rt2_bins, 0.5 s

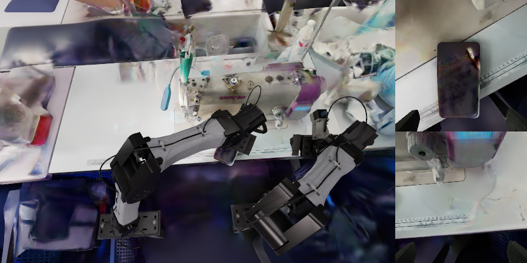R 210 -390 138, 60 -4 -80, -7 -100 -1, 92. L 247 -149 116, 35 -19 -92, -50 -87 -1, 91. Camera -85 -13 828, 46 -2 -89, -7 -100 -2

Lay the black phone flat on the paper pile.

1 128 128 128 128 128 128 0 128 128 128 128 128 128 0
